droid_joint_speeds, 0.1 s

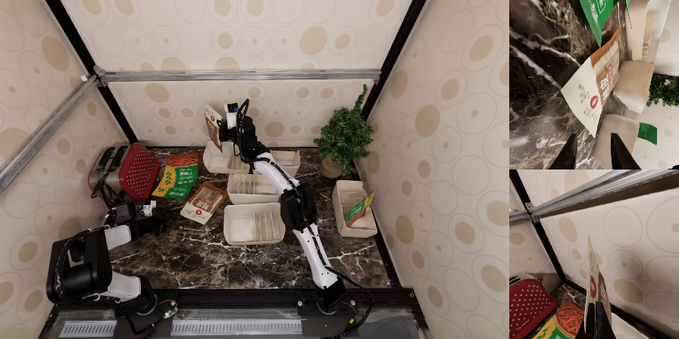R joints 31 140 132 6 -11 12, 603 82 306, 76 65 -2, 63 -74 -22, 3. L joints 16 83 26 3 53 -42, 302 262 63, 57 -66 -49, 33 -36 87, 31. Camera -123 -58 889, 63 0 -78, 0 -100 0

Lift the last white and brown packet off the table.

[0.00, 0.01, -0.01, 0.00, 0.01, 0.00, 1.00, -0.02, 0.13, -0.05, 0.19, -0.01, -0.03, 0.66]
